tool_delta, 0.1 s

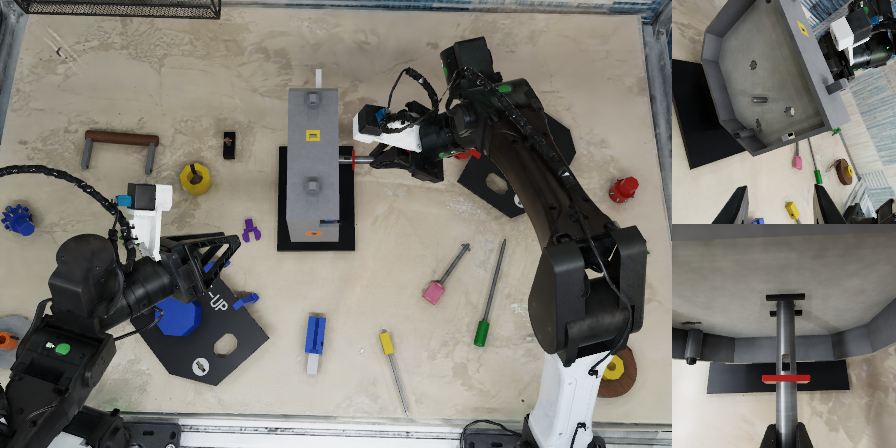R 71 866 374, -71 71 1, 1 0 100, 12. L -139 802 228, 76 34 55, 58 -75 -33, 34. Camera 1002, 1 95 30, 100 -1 0

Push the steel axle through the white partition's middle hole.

R509501508500500498488 L500500500500500500499
